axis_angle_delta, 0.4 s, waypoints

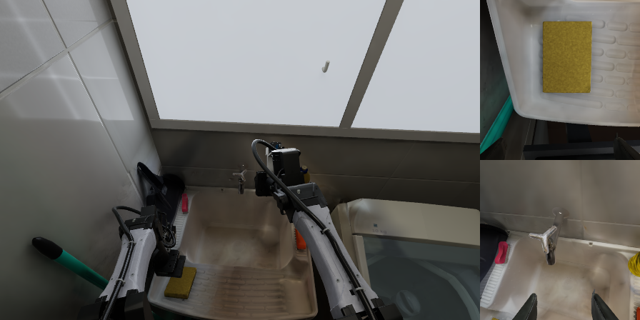R 402 -57 555, 72 27 -63, 21 -96 -18, 42. L 181 230 354, -5 -4 -100, -2 -100 4, 87. Camera -75 -8 1119, 70 4 -71, 6 -100 1

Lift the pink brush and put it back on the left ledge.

right position: 0.0 0.0 0.0; rotation: 0.14 -0.97 0.22 0.1; gripper: 4.3
left position: 0.7 0.4 1.1; rotation: 0.28 -0.93 -0.23 2.9
